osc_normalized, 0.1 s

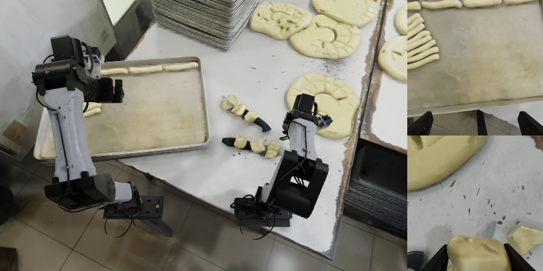R 238 -373 91, 20 -38 -90, -93 -36 -5, 60. L 274 274 316, 47 0 -88, 1 -100 1, 94. Camera -174 -36 925, 46 2 -89, 1 -100 -1

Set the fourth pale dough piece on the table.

[-0.018, -0.134, -0.055, -0.016, 0.062, 0.127, -0.22, 0.000, 0.000, 0.000, 0.000, 0.000, 0.000, -1.00]
